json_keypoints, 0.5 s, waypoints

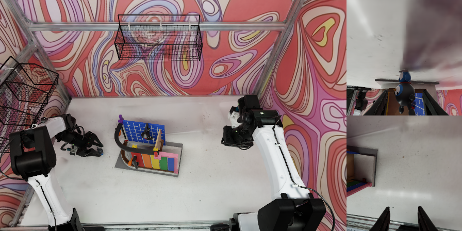R 281 -277 220, 29 18 -94, -2 -98 -19, 35. L 355 292 42, -1 -61 -79, 100 2 -3, 46. Camera -120 -59 872, 64 -1 -77, -1 -100 0
{"right": {"points": [246.0, -298.2, 332.9, 281.1, -249.7, 225.3, 280.0, -304.2, 214.7]}, "left": {"points": [355.7, 365.1, 137.6, 388.1, 292.8, 41.6, 321.8, 291.1, 43.4]}}

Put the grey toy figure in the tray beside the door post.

{"right": {"points": [246.1, -298.3, 333.1, 281.1, -249.3, 225.5, 279.9, -304.6, 214.7]}, "left": {"points": [355.7, 365.1, 132.9, 382.4, 292.6, 36.9, 327.5, 291.3, 38.4]}}
